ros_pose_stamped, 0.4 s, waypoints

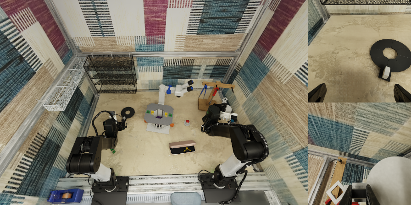R 398 -411 208, 60 -80 -2, -23 -14 -96, 20. L 383 330 82, 87 16 -46, 13 -99 -9, 93. Camera -112 56 884, 63 -1 -77, -3 -100 -1
right_pose: {position: {x: 0.3981, y: -0.4113, z: 0.2077}, orientation: {x: -0.317, y: 0.642, z: -0.687, w: 0.129}}
right_gripper: {position: 0.0198}
left_pose: {position: {x: 0.3832, y: 0.3297, z: 0.0819}, orientation: {x: -0.854, y: -0.035, z: -0.514, w: 0.072}}
left_gripper: {position: 0.0932}

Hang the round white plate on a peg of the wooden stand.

right_pose: {position: {x: 0.4168, y: -0.4631, z: 0.2206}, orientation: {x: -0.182, y: 0.682, z: -0.686, w: 0.176}}
right_gripper: {position: 0.0077}
left_pose: {position: {x: 0.3833, y: 0.3297, z: 0.0820}, orientation: {x: -0.854, y: -0.035, z: -0.514, w: 0.072}}
